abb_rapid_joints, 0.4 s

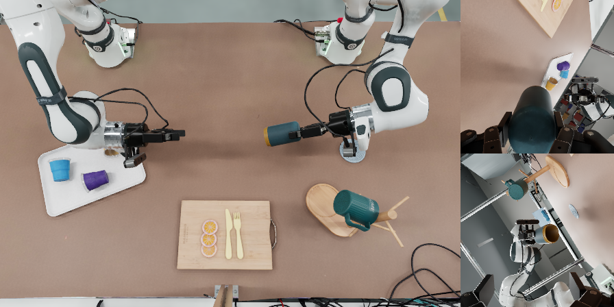R joints 9 23 7 -123 101 101 -26, 511 -124 261, -1 100 -1, -51 -1 -86, 90. L joints -6 8 -6 -130 -78 118 14, 501 223 238, 1 -90 -44, 49 -38 79, 56. Camera 861 28 1042, -34 -1 -94, 0 100 -1
T_ROB_R: MoveAbsJ [8.6,22.5,6.6,-122.9,100.9,100.9,-26.3], vmax, fine, tool0;
T_ROB_R: g_MoveTo 89.6;
T_ROB_L: MoveAbsJ [-6.0,8.1,-5.6,-130.3,-78.3,118.3,13.7], vmax, fine, tool0;
T_ROB_L: g_MoveTo 56.1;

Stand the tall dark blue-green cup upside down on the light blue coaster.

T_ROB_R: MoveAbsJ [8.3,20.5,6.6,-125.0,100.7,100.0,-26.6], vmax, fine, tool0;
T_ROB_L: MoveAbsJ [-5.2,0.9,-3.6,-133.7,-61.0,124.4,1.9], vmax, fine, tool0;
T_ROB_L: g_MoveTo 16.2;
